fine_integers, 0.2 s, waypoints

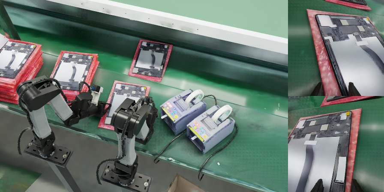R 329 -132 19, 75 45 -49, 33 -89 -32, 38. L 311 37 19, 78 -35 -52, -20 -92 33, 35. Camera -379 -421 1203, 55 21 -81, 33 -94 -1
32851,-13245,1920,-23708,-1991,-12515,3837,31100,3699,1933,24450,-375,12550,3547

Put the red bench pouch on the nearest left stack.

33192,-12834,1995,-23670,-1985,-12456,3816,31576,3157,1945,24474,-291,12732,3443
